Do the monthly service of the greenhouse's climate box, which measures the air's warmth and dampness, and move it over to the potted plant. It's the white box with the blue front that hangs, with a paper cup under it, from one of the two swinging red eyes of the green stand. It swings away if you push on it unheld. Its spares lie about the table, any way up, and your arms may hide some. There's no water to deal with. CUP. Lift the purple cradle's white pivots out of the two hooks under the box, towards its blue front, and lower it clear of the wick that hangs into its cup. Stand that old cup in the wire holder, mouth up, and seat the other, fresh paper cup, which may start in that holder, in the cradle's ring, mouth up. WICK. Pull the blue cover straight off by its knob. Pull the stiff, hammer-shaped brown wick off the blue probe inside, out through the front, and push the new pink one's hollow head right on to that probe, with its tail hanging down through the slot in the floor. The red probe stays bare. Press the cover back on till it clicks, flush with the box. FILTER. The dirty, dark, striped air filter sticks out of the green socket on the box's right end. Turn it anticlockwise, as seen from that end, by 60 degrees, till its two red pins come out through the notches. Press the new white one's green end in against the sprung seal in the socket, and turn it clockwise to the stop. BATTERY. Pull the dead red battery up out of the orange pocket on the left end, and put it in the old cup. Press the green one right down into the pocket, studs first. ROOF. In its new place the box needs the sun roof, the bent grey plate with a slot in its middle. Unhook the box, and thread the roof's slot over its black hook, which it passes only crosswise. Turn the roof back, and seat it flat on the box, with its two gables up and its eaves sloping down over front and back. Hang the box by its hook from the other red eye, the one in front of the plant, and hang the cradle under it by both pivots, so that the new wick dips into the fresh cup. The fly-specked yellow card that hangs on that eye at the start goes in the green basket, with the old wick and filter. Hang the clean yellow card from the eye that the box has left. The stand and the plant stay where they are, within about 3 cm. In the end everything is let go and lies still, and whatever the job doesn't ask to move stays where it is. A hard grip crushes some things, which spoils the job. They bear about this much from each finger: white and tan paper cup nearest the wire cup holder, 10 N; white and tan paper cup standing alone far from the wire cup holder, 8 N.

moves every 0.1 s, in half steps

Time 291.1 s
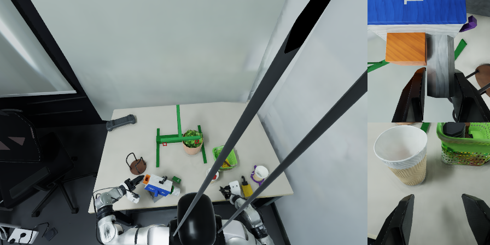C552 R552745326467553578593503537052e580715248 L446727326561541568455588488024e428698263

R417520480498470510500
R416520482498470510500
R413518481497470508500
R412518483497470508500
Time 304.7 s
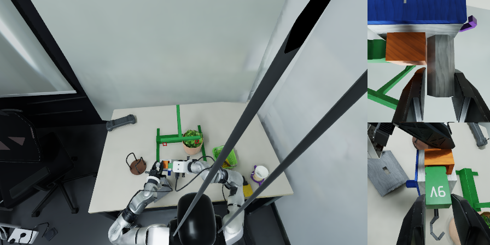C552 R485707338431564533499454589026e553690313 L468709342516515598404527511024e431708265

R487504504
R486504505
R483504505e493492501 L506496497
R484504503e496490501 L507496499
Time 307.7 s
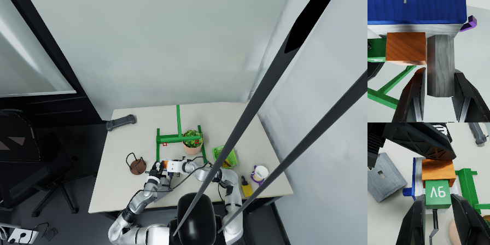C552 R480708339434566536502453588031e547688314 L468709342516515598405527512024e431708265

R499500499499500501511
hold
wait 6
R509490495
R519482488
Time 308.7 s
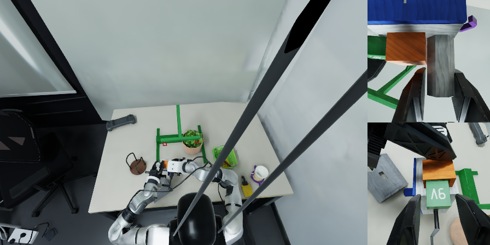C552 R480708339434566536502454589037e547688314 L468709342516515598404527512024e431708265

R526476484
R526472482
R521484481507494496500
R514496482515490492500e527476494
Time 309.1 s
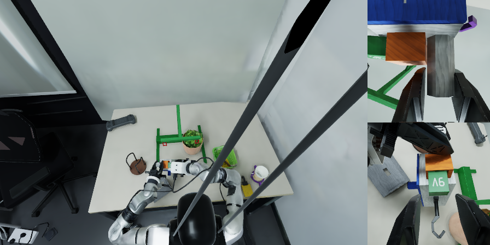C552 R484704336434566536501452588037e550687313 L468709342516515598404527512024e431708265

R506510486518486490491e524478494
R501524486518486490491
R495530486515484489494
R498528491516486488500
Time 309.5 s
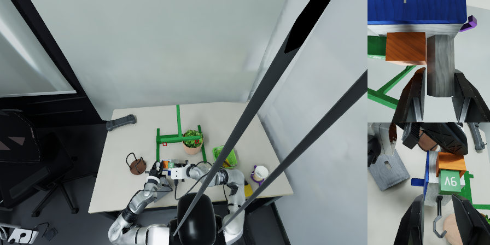C552 R484707333434566537491445583029e553685313 L468709342516515598404527512024e431708265

R500536494522482483500 L497480508503504489490
R499544490527478479500 L493458517507506475490
R499548490530474476500 L492442524509510465490
R498548491530472473500 L492438526509510462490
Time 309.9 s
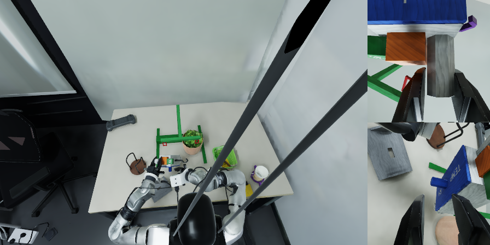C552 R484715331437568538473436572029e553684313 L467702345521508597409539516024e431708266

R497546494528472472500 L493462517506506473490
R499544496528472472500 L497484508504504486490
R499542496528472472500
R497542494527470470500
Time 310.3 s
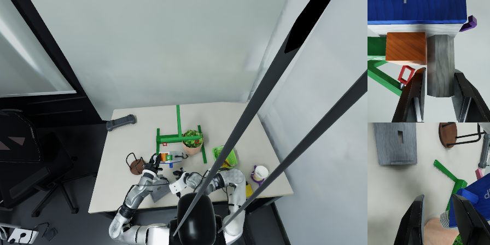C552 R483722330442571539452431554029e551682313 L467699347523505597413546519024e431708268

R495540494527468470500
R494538497526470472500
R494536497527470473500
R494534500527472473500
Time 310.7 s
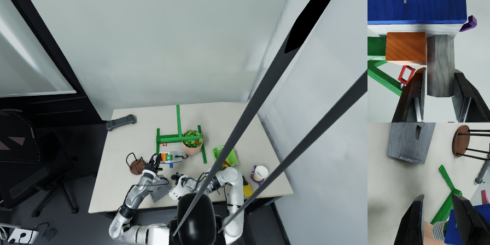C552 R481728328446574539433434533029e547679313 L467699347524504597413546519024e431708268

R493532501527472473500
R493532501527472473500
R493532501528472472500
R494532503528472472500
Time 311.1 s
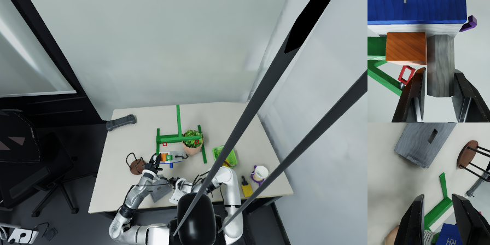C552 R478733326450576541419442509029e540676312 L467699347524504597414546519024e431708268

R493532504528472472500
R495532507528474472500
R495532507528474472500
R497532508528474472500
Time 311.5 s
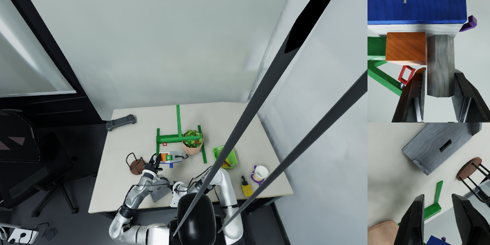C552 R476739324454577544412456485029e531675311 L467699347524504597414546519024e431708268

R497532511530474473500
R498530513531474472500
R499530514531474472500
R501528516530476470500
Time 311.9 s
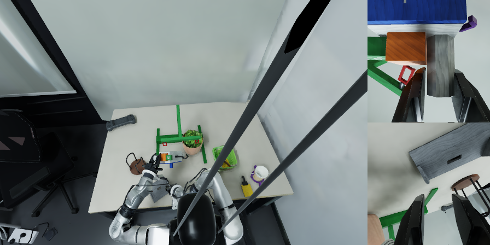C552 R474744323457577548411473463029e523675308 L467699347524504597414546519024e431708268

R505520517522486480500
R506516519519488483500
R507514520519488483500
R506516519521484481500
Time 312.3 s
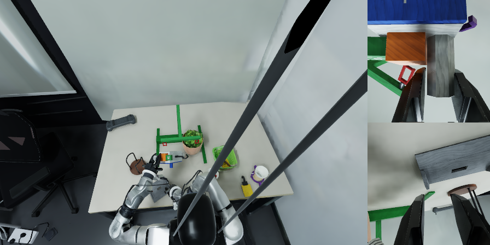C552 R473748324459576551414486452029e518676306 L467699347524504597414546519024e431708268

R505514520521484481500
R506514522521484481500
R506514522522484480500
R509510522516490485500
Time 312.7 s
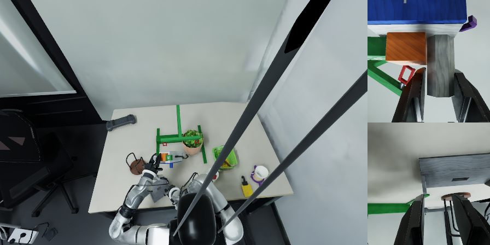C552 R473751324460575553419499441029e515677303 L467699347524504597414546519024e431708268

R509504522512496492500
R510498520507502496500
R509498519507502496500
R510498518506502497500
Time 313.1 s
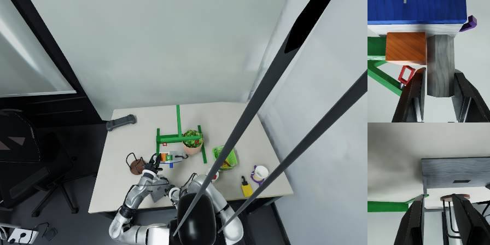C552 R473751324460574554420501440029e514678303 L467699347524504597414547519024e431708268

R510498518506502497500
R508498515
R505498512
R501498507
